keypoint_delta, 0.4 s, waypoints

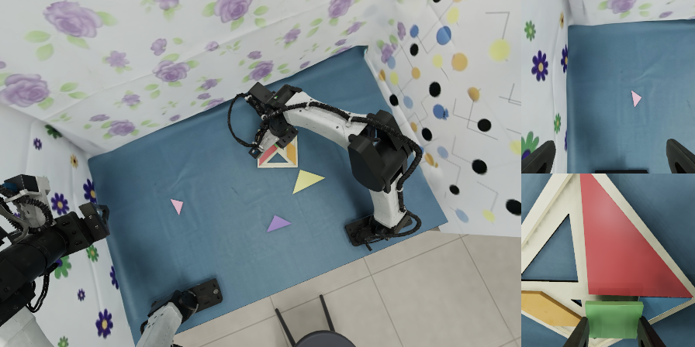R 54 779 269, 2 100 0, -72 1 70, 40. L -356 495 3, -15 90 41, 93 -2 36, 94. Camera 807, 0 98 19, 100 0 0

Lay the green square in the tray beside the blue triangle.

R500500503496500502502500496 L500500500
